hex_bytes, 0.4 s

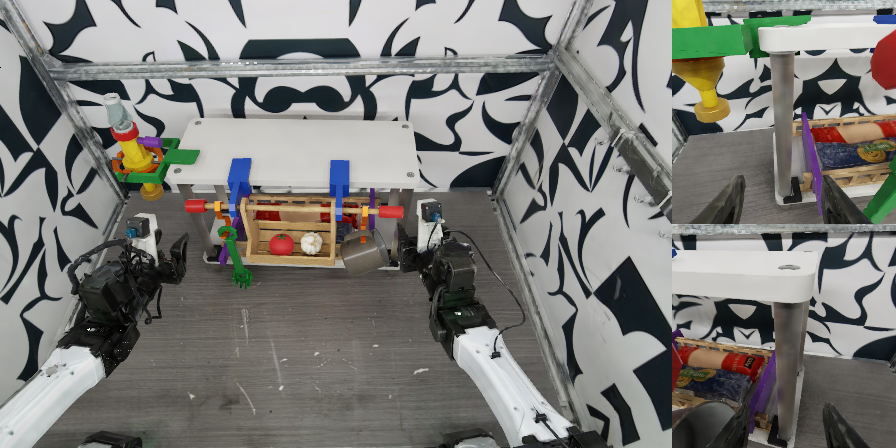R 151 619 502, -17 17 97, 98 -1 18, 53. L -333 627 482, 13 14 98, 99 2 -14, 55. Camera 889, 0 77 63, 100 1 0

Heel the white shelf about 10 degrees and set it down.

8008008008008008006D07FA79E90479C76C7DB6A0
